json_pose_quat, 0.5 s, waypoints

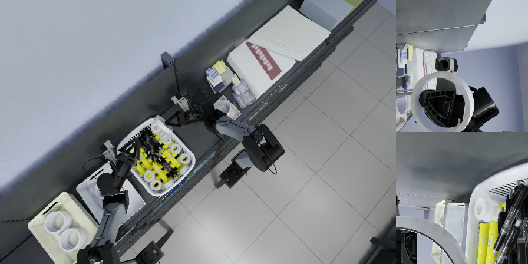R 348 -180 185, 54 81 -24, 9 -34 -94, 9. L 348 -29 247, 39 -92 5, -10 1 99, 52. Camera 23 -47 1083, 22 -21 -95, -68 -73 0
{"right": {"position": [0.348, -0.180, 0.185], "rotation": [0.560, -0.779, 0.126, -0.253], "gripper": 0.009}, "left": {"position": [0.348, -0.029, 0.247], "rotation": [0.702, 0.682, 0.105, 0.176], "gripper": 0.052}}

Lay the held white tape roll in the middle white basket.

{"right": {"position": [0.351, -0.145, 0.185], "rotation": [0.606, -0.753, 0.174, -0.190], "gripper": 0.000}, "left": {"position": [0.356, -0.103, 0.257], "rotation": [0.761, 0.618, 0.159, 0.120]}}
